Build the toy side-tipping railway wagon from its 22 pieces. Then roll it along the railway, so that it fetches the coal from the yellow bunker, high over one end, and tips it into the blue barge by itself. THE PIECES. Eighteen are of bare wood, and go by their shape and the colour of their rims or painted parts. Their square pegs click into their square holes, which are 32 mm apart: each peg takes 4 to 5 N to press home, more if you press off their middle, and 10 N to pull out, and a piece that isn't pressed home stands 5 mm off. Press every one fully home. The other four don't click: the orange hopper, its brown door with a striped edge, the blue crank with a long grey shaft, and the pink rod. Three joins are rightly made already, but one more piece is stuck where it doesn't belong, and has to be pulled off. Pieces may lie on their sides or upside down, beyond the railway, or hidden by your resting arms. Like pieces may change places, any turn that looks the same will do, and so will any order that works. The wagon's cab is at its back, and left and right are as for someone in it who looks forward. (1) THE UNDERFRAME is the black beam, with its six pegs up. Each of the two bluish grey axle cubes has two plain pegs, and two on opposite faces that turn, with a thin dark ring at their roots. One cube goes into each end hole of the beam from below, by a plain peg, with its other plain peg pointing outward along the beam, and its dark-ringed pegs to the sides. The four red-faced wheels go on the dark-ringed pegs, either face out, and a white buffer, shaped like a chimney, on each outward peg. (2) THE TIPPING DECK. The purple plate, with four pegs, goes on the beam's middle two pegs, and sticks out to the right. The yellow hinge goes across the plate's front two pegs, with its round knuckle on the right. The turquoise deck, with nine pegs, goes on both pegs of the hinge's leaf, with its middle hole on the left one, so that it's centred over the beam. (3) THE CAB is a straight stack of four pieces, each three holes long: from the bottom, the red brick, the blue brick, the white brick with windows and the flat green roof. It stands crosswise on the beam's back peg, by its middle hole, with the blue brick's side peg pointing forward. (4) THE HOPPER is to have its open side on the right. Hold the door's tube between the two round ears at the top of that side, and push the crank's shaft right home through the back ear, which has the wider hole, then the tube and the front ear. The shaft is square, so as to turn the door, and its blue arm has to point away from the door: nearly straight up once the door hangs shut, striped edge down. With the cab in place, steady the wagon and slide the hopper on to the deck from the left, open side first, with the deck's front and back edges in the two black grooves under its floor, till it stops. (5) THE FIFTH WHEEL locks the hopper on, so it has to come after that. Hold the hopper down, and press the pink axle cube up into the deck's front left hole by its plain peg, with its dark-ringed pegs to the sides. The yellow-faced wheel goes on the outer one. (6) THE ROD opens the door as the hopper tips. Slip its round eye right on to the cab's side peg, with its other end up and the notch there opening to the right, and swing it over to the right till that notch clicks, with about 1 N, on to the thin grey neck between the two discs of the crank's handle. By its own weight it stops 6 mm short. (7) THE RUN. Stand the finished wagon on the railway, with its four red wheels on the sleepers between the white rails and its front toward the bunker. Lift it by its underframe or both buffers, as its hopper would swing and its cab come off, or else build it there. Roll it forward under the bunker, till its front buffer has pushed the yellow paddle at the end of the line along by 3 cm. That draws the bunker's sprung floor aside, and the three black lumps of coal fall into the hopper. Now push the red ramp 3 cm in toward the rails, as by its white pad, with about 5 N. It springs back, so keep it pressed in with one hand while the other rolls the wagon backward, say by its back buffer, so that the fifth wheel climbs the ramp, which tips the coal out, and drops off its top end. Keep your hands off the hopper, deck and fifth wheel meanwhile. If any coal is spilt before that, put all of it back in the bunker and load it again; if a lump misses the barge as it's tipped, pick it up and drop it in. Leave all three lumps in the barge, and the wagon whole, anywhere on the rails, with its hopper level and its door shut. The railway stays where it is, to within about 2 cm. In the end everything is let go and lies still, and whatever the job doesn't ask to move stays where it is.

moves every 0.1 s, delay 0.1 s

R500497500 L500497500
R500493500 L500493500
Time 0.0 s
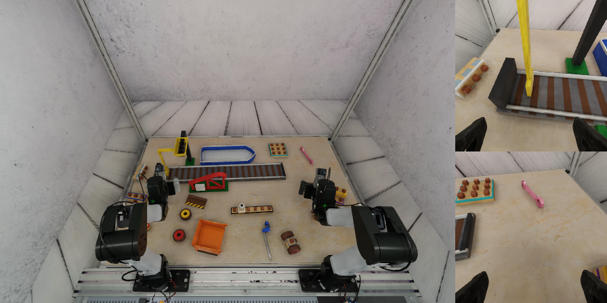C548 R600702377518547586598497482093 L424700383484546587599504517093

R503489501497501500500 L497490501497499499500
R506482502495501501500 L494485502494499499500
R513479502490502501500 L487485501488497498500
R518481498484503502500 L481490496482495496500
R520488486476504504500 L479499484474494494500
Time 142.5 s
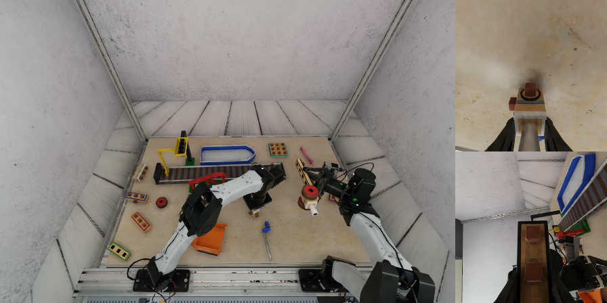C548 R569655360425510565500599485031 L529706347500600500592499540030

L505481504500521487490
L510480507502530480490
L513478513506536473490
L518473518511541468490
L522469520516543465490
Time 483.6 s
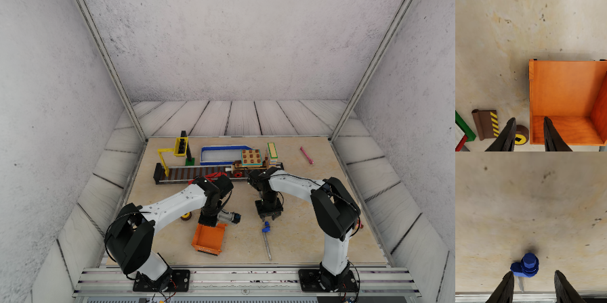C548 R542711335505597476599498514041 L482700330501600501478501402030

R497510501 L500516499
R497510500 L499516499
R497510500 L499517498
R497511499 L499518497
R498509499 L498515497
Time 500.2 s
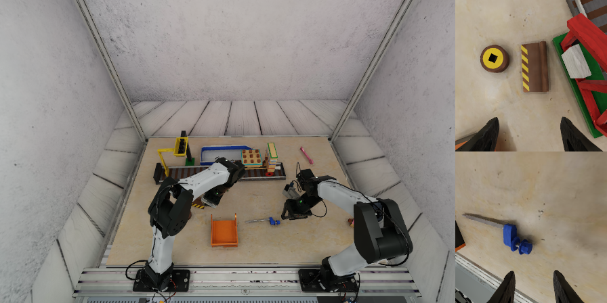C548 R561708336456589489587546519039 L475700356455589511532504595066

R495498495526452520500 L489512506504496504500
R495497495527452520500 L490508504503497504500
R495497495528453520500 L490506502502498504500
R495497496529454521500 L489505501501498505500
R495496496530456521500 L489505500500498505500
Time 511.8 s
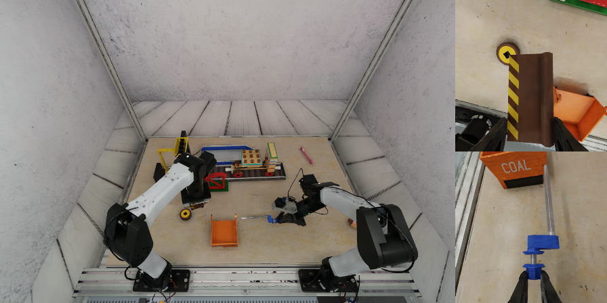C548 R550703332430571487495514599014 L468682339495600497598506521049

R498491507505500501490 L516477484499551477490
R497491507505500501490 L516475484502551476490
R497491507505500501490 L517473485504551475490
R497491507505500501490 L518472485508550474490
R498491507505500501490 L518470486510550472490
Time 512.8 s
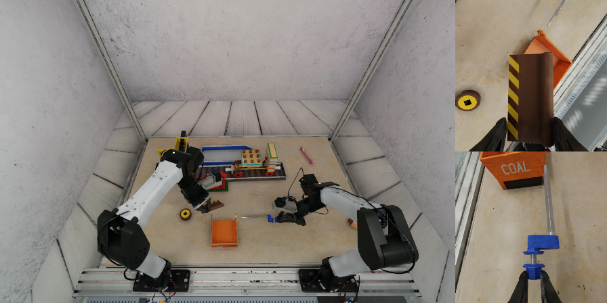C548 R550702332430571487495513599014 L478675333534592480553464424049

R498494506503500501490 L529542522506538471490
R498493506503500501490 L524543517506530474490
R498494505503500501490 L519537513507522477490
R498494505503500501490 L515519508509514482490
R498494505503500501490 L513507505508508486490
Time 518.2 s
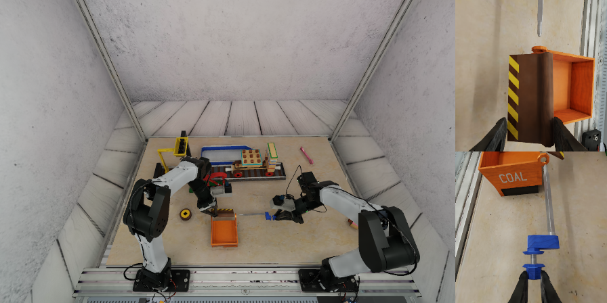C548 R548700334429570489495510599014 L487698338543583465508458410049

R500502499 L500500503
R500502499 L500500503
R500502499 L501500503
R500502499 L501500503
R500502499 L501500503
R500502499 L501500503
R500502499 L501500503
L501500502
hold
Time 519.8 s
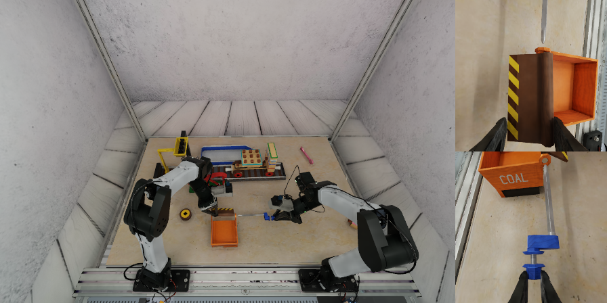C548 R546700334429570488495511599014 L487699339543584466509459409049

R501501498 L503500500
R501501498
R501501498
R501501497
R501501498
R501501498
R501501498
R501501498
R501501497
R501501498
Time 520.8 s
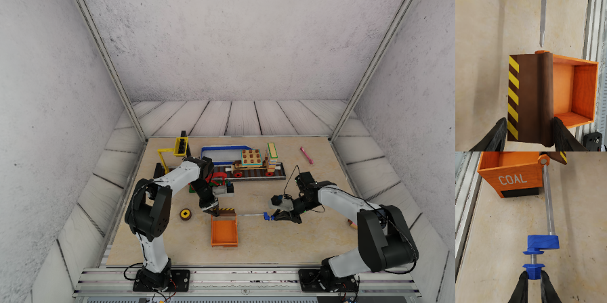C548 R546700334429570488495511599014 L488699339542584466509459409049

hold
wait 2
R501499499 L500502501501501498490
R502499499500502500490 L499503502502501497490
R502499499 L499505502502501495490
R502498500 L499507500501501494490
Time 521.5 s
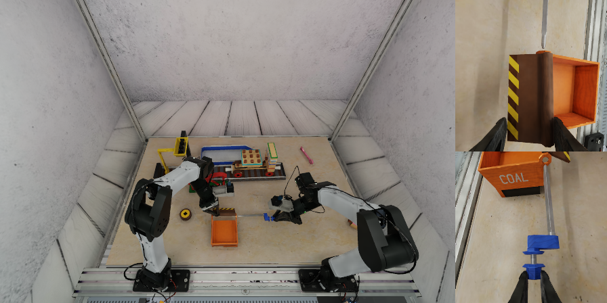C548 R546701333430570488495512599014 L489699340543584467508460409049

R501497501 L499509499500500493490
R501497501 L498509500500500492490
R501497501 L498509499500500492490
R501497501 L498508498500501493490
R501497501 L498506497499501495490
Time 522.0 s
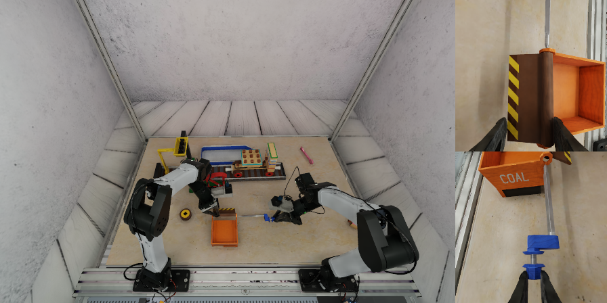C548 R546701333430570488496513599014 L488702340548582468505461408049

R501497501 L499504497499501496490
L499503497499500497490
L498503496498500497490
L498502496498500498490
L498502496498500498490
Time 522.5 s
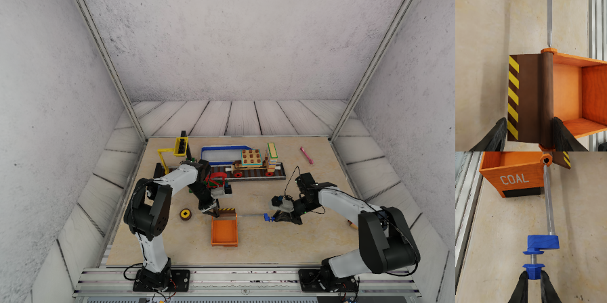C548 R546700333429570489496512599014 L489703340550581469504462408049

L498502496
L497502496
L498502496
L498502496
L497502496
L498502496498500498490
L498502496
L498502496
L498502496
L498502496498500498490
L498501496
L498501498
hold
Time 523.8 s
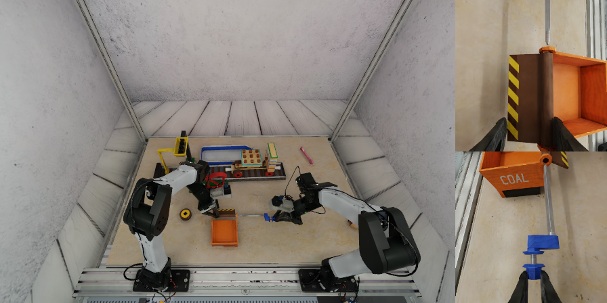C548 R547700333429570489496512599014 L488703340551580468503461408049

hold
hold
L499501498
L499501498
L499500498
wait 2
R497500500501500500490
R495500499503500500490
R493501499
R493503499
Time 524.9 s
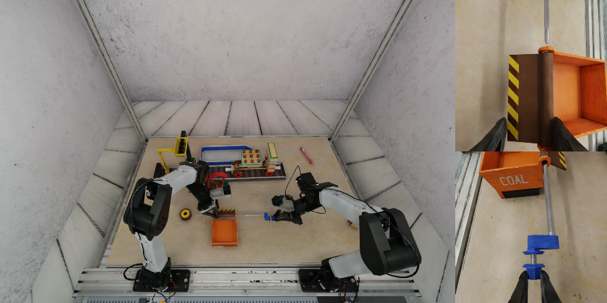C548 R546700333429570490497510599014 L488703340552579468503461408049

R494505498
R495506498
R495506498
R494506498
R495506498
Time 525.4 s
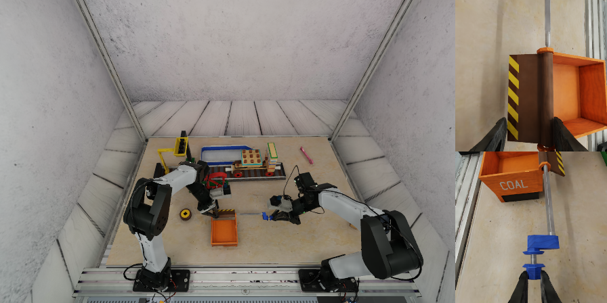C548 R544699333429569491497510599014 L488703339551579467503460408049

R496506497
R497506497
R498506497
R498506498
R498506498
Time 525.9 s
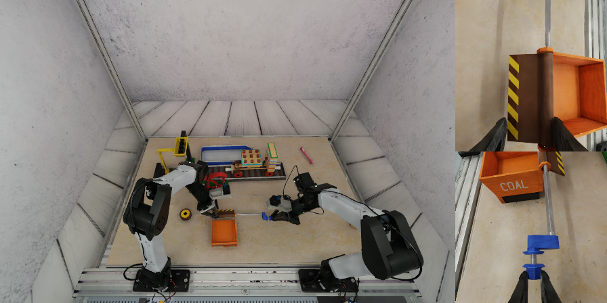C548 R544699333429569491498511599014 L488703339551579467504460409049

R498506498
R498506498
R498506497
R498506498
R498505498
R499503499
R501503500
R501503499
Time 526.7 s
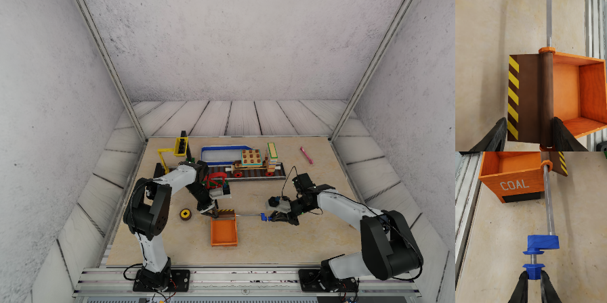C548 R543700332429570491496509599014 L488703339551579467504460409049

R501503499
R501503499
R501503499
R501503499
R501503499
R501503499
R501502500
R501502500
hold
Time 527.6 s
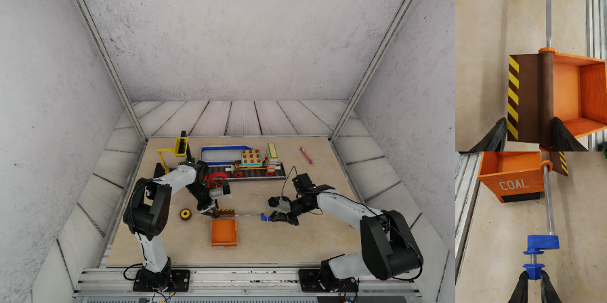C548 R543700333429570491497509600014 L488703340551579468504460408049

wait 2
R499501502500499500490
R497502504500498500490
R496502504
R495500505
R495498504
R495498503
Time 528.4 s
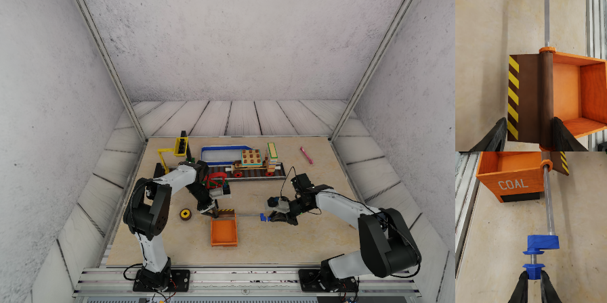C548 R542701333429570490496509599014 L488703340551579467504460408049

R495499503
R496499503
R497499503
R498499503
R499499503
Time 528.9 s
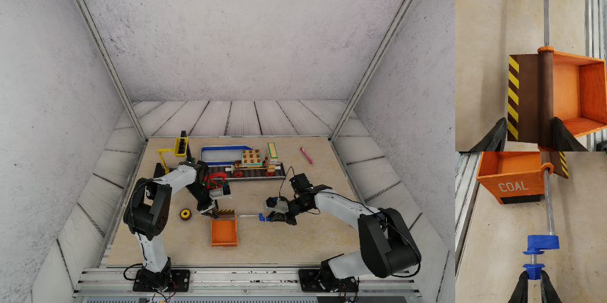C548 R541701333429570490495509599014 L488703339551579467504460409049

R499499503
R499499503
R499499503
R499499503
R499498503
R499498503
R500499502
R500499502
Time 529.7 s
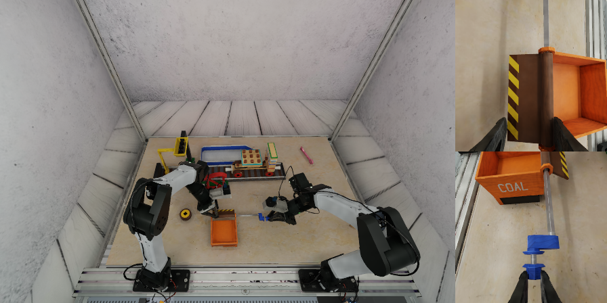C548 R541701333429570490495509599014 L488703340551579467504460408049

R500499502
hold
hold
R500499501
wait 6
R497499500
R494499499
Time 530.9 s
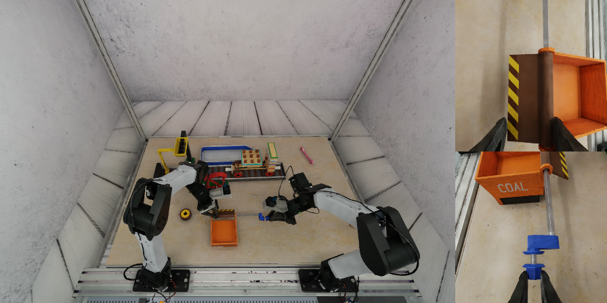C548 R541701333429570490495509599014 L488703340551579467503460408049

R492499499
R492499500
R492500500
R492500500
R492500500
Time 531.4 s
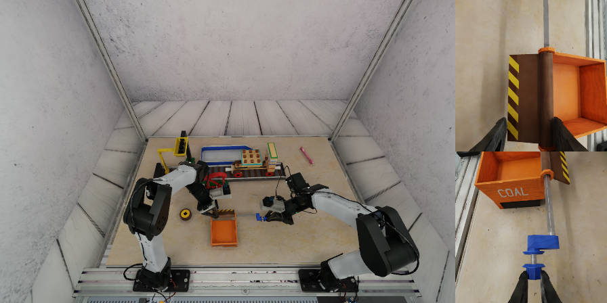C548 R538701333429570489495510599014 L488703339551579467504460409049

R492500500
R492500501
R492500501
R492500501
R492500500
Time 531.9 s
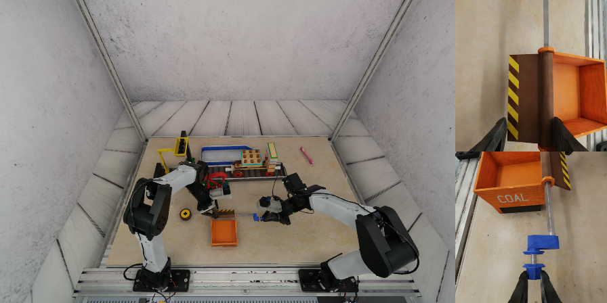C548 R535700333429570489495510599014 L488703339551579467504460409049

R494501500
R496501500
R498501500
hold
hold
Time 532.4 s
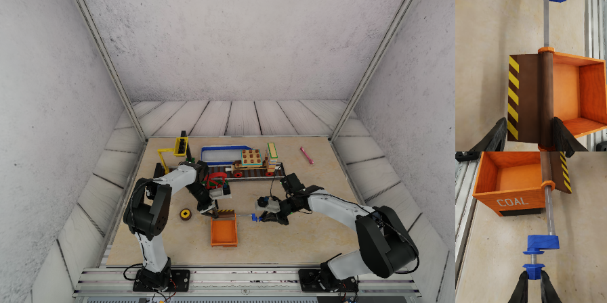C548 R534700333430570489495510599014 L488703339551579467504460409049

hold
L500500501500500500515
L500500501500500500515
L500500501500500500511
hold
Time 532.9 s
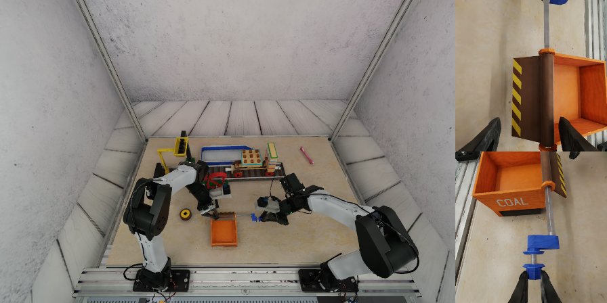C548 R533700333430570490495510599014 L488703340552579467503460408062

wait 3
L499501499
L499502499
L499502499
L499502498
L499502498
L499502498
L498502499
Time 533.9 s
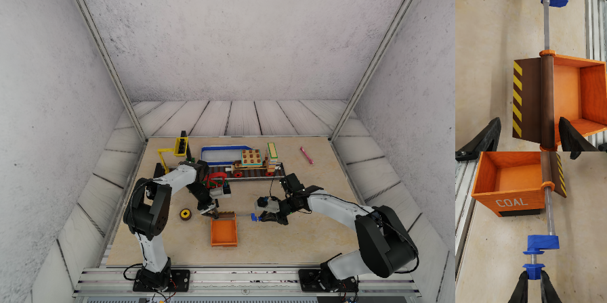C548 R533700333429570490495509599014 L488703340552579468503461408062

L498502499
L498502499
L499502498
L499502498
L499502498
L499502498
L499502498
L499502498
L499502499
L499502499
L499502499
L499502499
L499501499
L497499499
L495497500
L491491502
L488484505
L487472501504501501500
L487462494506502502500
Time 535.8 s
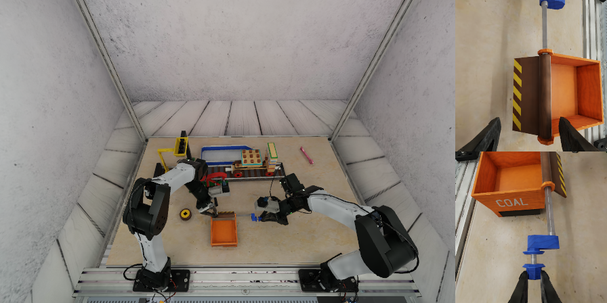C548 R533701333429570490495509599014 L487700341552579467504460409062

L490451476512504503500
L493442465516504503500
L493449449521504505500
L494461436521504507500
L489482434521501507500
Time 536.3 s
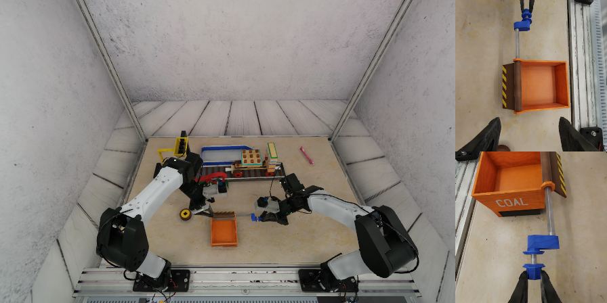C548 R533701333429570490495509599014 L485678330551584484499482402062

L486494442524497506500
L486510457523493502500
L491517473523491499500
L501530495517488498500
L510537509513488498500
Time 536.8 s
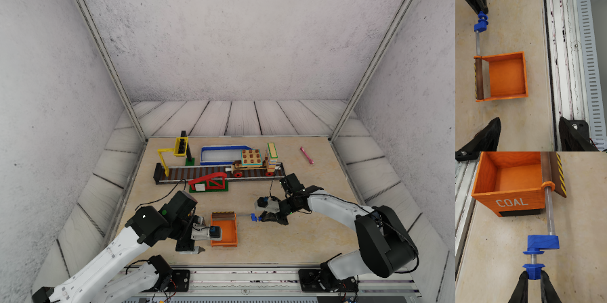C548 R533701333429570490495509599014 L480677303550586507494511401062

L517540520509488499500
L520535523508490497500
L520521523508492495500
L518513521507494495500
L515503517507496495500
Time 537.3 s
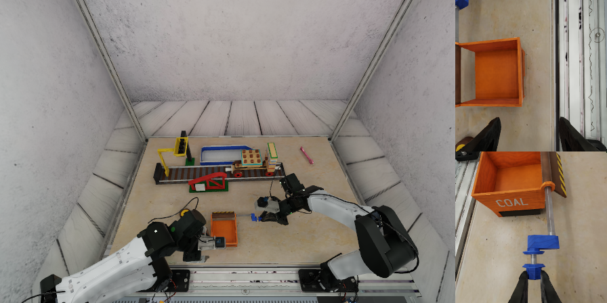C548 R533701333429570490495509599014 L482693304546588514500515401062

L512499513506497495500
L509498511505498496500
L507499509504498497500
L505500508504498498500
L505501508504498498500
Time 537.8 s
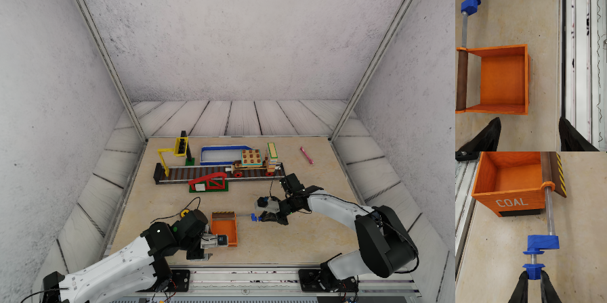C548 R533701333429570490495509599014 L484693306548586516502517402062

L505500508504498498500
L505501508504498498500
L505500507504498498500
L505500507504499498500
L505500507504499498500
L505500507504499498500
L505500507504499498500
L505500507504499498500
L505500507504499498500
L505500507504499498500
L504500507503499498500
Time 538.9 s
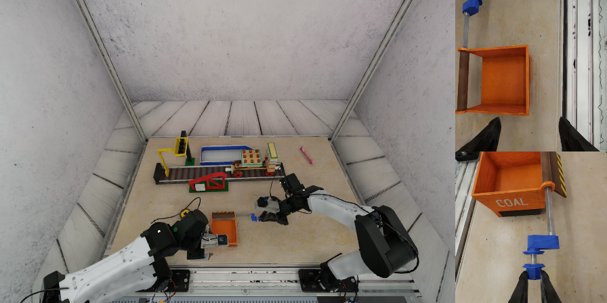C548 R533701333429570490495509599014 L484694306548586517503518402062

L503500505
L502500503
L501500502
L500500502
hold
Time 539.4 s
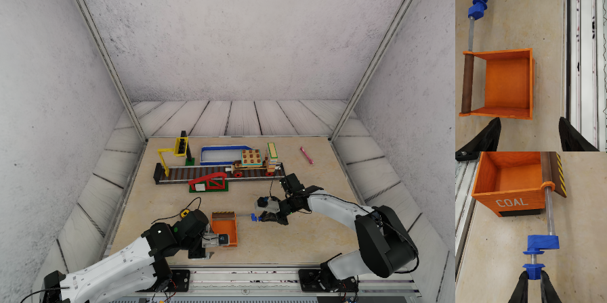C548 R533701333429570490495509599014 L485693307550585519503520402062

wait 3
L500500502500499500492
L500501501500499500492
L503509502500500500484
L506517503500500501484
L506519503500500501484
L508516504500499500487
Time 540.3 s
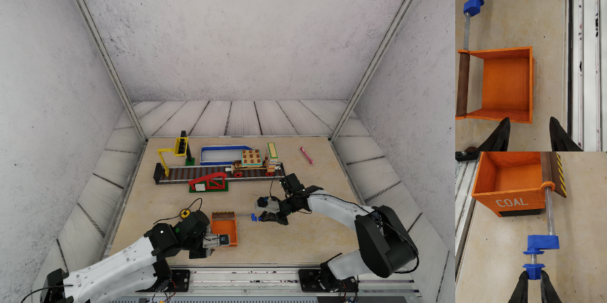C548 R533701333429570490495509599014 L486697308548586519503520402040

L509510504501500498492
L509508504
L508507503
L506505502
L505505502
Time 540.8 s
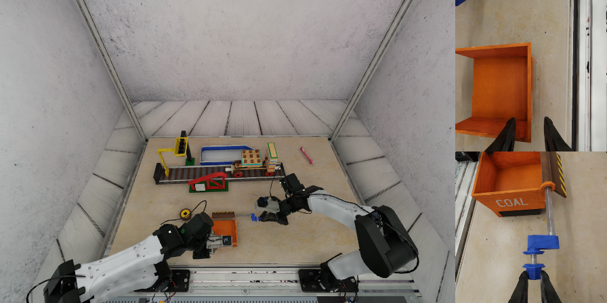C548 R533701333429570490495509599014 L488703309547586518503519402030

L505506502
L505508501
L503506500
L501504499
L499503499
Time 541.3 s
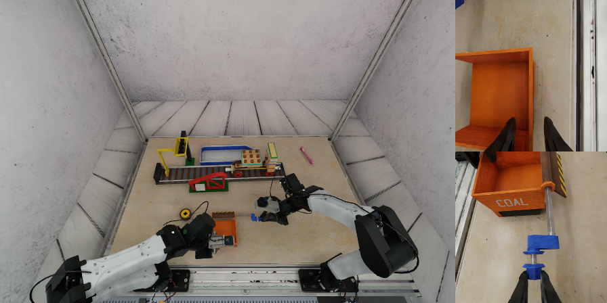C548 R533701333429570490495509599014 L489704310549585519503520402030

L498503498
L498503498
L498503498
L498503498
L498503498
L498503498
L498503498
L498503498
L498503498
L498503498
L498503498
L498502498
L498502498
L498502498
L497502498
L498502498
L498502498
L497502498
L498502498
L497502498
L498502498
L498502498
L498502498
L497502498
L497502498
L497502498
L497502498
L497502498
L498502498
L498502498
L498502498
L498502498
L498502498
L498502498
L498502499
L498502498
L498502498
L498502499
L498502499
L498502499
L498501498
L498501498
L498502499
L498502498
L498502498
L498502499
L498502499
L498502498
L498501498
L498502499
L498502499
L498502498
L498502498499500501470
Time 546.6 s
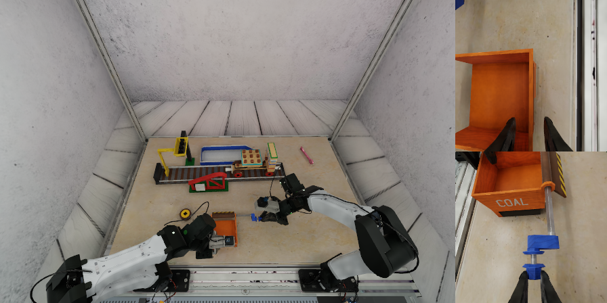C548 R533701333429570490495509599014 L490705310549585520504521402030

L497502498499500501470
L497503498499500502488
L496503499
L496503499
L496502499
L496502499
L496502499
L496503499
L497503499
L497502499
L497502499
L497502500
L497502500
L497502500
L497502499
L497502499
L497502500
L497502500
L497502499
L497502500
L497502500
L497502499
L497502499
L497502500
L497502500
L497502499
R494500500 L497502499
R487500500 L497502500
R482500500 L497502500
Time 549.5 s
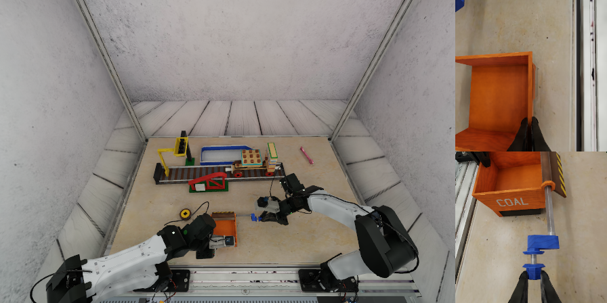C548 R533700333429570490495509599014 L490704310550584520504520402004

R478499499 L497502499
R477499500
R476498500
R481498500
R482498500
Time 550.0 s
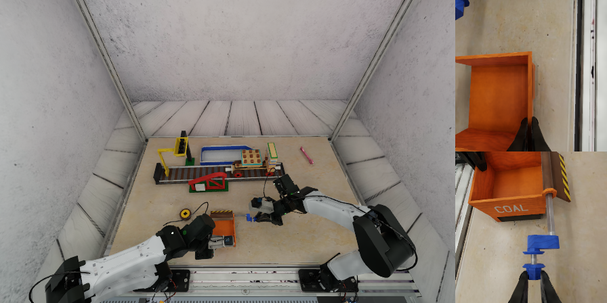C548 R528701332431571491496509600014 L489704309549585520505520402004

R483498501
R483498501499500501490
R483498501
R483498501
R485498501
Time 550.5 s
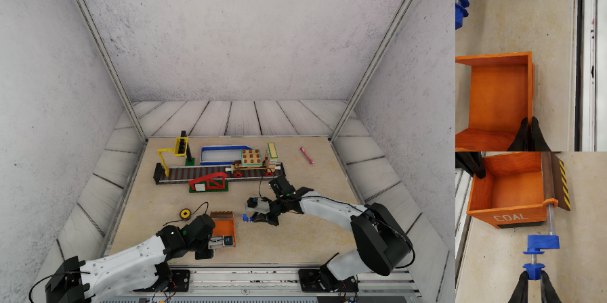C548 R524701332431572490496510599014 L489704309549585520505520402004

R486498501
R486498501
R487498502
R488498502
R488498502
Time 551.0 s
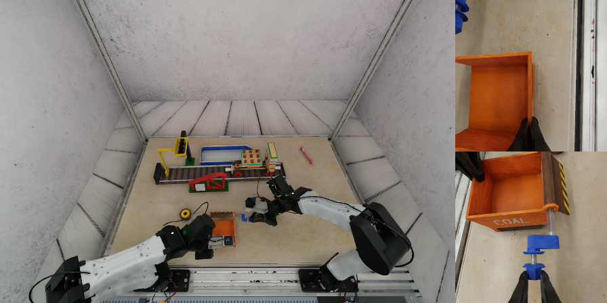C548 R523701332431572490497510599014 L489704309549585520505520402004

R489499502
R491499502
R491499502
R491498502
R491498502
R491499502
R491499502
R491499502
R491499502
R491498502
R492498501
